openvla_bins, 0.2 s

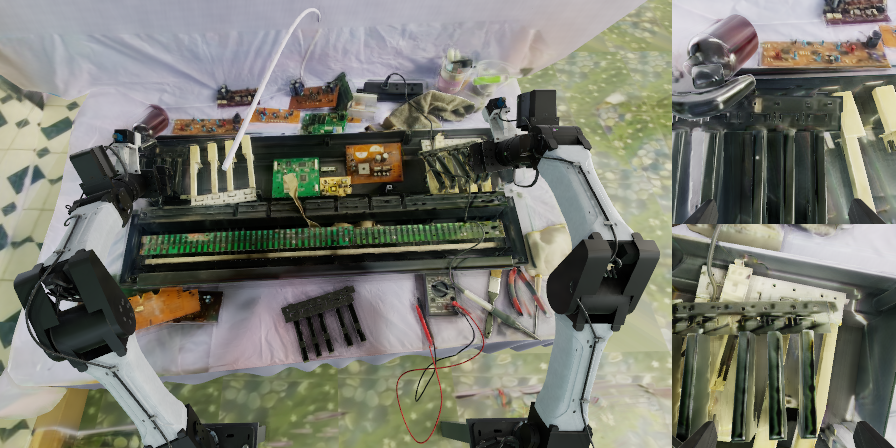R 347 -155 876, -11 -8 99, 97 -21 10, 79. L -435 -123 894, 2 -42 91, 100 0 -2, 78. Camera 842, -1 -44 -90

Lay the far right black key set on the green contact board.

128 128 128 128 128 128 211 128 128 128 128 128 128 210
